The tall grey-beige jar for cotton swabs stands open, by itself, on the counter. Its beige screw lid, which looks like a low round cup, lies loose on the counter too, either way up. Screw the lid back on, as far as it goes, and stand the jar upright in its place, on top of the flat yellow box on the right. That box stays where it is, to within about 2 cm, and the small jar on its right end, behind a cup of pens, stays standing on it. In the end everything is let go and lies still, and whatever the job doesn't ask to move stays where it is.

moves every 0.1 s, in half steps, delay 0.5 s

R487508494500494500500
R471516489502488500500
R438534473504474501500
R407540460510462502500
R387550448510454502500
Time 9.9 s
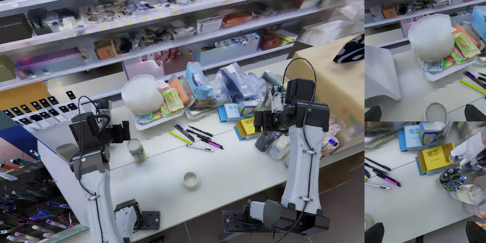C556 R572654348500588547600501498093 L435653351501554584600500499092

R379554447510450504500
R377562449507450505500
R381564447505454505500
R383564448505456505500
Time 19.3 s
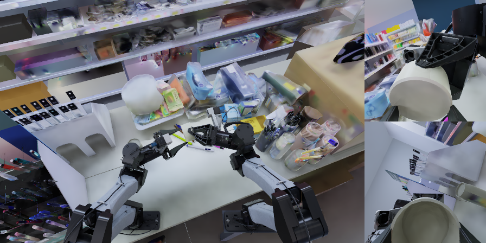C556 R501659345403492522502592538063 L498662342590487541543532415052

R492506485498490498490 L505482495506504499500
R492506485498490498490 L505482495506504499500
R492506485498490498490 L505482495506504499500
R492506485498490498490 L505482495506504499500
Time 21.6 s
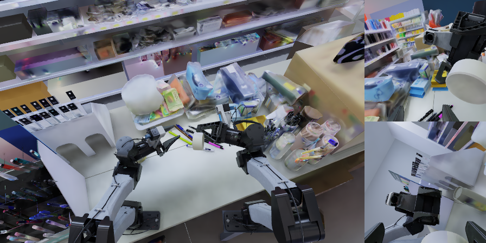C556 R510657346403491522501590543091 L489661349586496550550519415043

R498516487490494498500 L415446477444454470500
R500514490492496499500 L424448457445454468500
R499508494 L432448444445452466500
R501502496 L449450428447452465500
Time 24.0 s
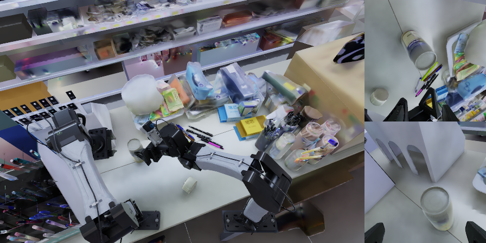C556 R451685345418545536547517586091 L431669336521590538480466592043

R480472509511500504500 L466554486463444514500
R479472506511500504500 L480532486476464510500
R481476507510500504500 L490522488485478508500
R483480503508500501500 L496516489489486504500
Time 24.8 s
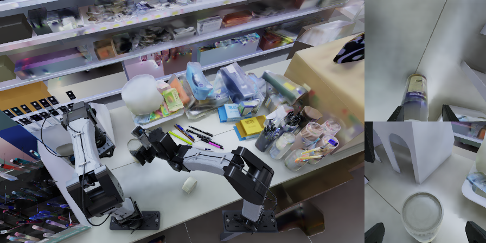C556 R448689349423545546552502585091 L420687337502600503432499573043

L501508494
L501506496
hold
hold
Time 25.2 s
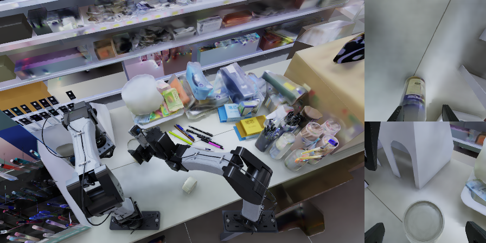C556 R446687350423543547552500585091 L419687337500600502429499571043

hold
hold
hold
R512506492495500495500
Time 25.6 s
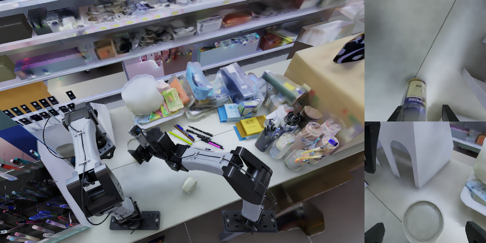C556 R446687350423543547552500585091 L419688336500600500428500570043

R523510486490500488500
R556510467480500474500
R581498451474502465500
R602468438473502467500
R606448437476504472500
R611448434476504474500
R611458434476506472500
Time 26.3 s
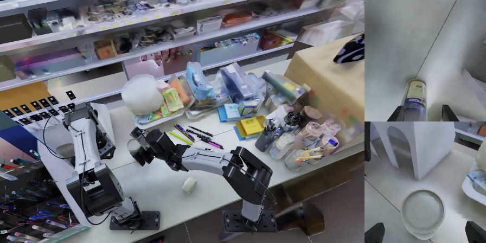C556 R449693348428554544552500585091 L419689336500600499428501570043

R599472442473508467500
R586482450472508465500
R567492463467510458500
R556504469462510449500
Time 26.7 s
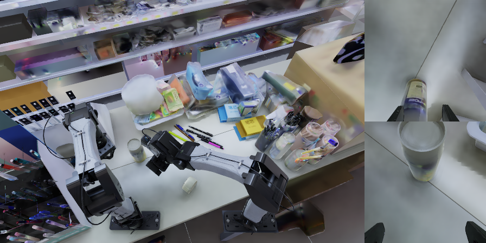C556 R469697336450581531552500585091 L419689336500600499428501570043

R545516475461510445500
R545518473459512442500
R538528478466512452500
R531544483471510458500
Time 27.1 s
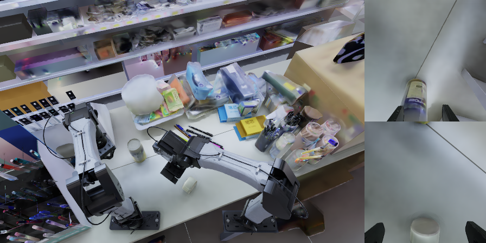C556 R488695324475596515554500584091 L419689336500600499428501570043

R525548486478510472500
R518542489483508481500
R511524494490508490500
R511514494493508495500
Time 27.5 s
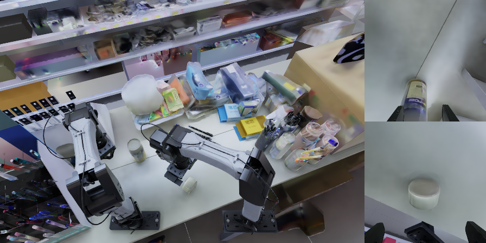C556 R497696318512599493555499583091 L419689336500600499428501570043

R511508494494508497500
R511504494494508497500
R511504494494508497500
R511504494494508497500
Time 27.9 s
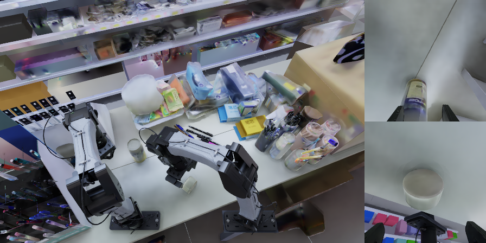C556 R500703317528595483556498583091 L419689336500600499428501570043

R511504494496508497500
R509504493496506497500
R509504493
R505502497
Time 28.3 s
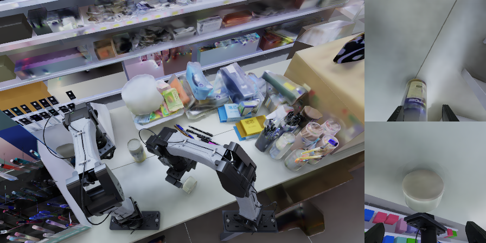C556 R500704317529594482556499583091 L419689336500600499428501570043

R504500499
hold
hold
hold
